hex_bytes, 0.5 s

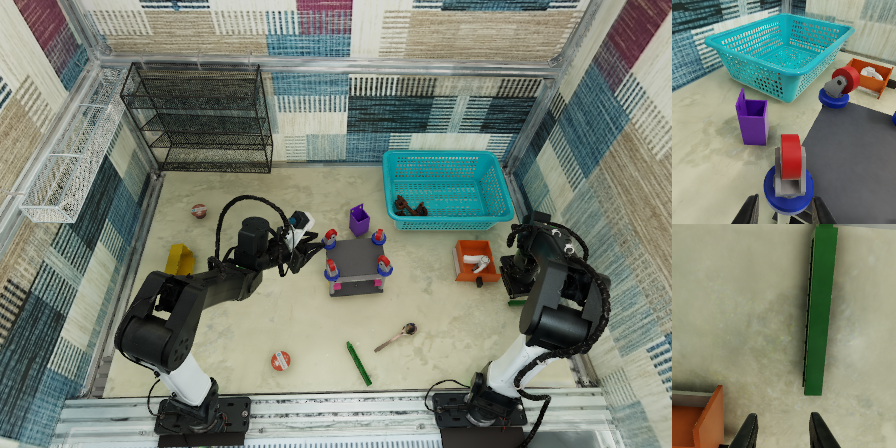R 459 929 449, 12 99 -1, 8 -2 -100, 31. L -36 837 532, 80 32 50, 54 -4 -84, 30. Camera 982, 1 82 57, 100 -1 0

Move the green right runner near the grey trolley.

7859038387ED97C7EAA82800800800800800800ACA
